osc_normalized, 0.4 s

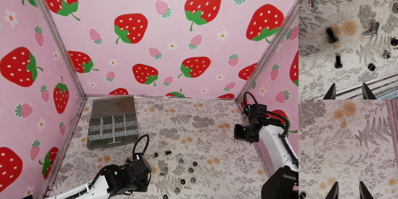R 358 -393 158, 31 -8 -95, -24 -97 0, 32. L 138 90 108, 21 -32 -93, -9 -95 31, 40. Camera -55 53 890, 67 2 -75, 3 -100 0

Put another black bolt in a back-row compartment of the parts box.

[-0.001, -0.002, -0.006, 0.000, 0.000, 0.000, 0.34, 0.000, 0.000, 0.000, 0.000, 0.000, 0.000, 0.17]
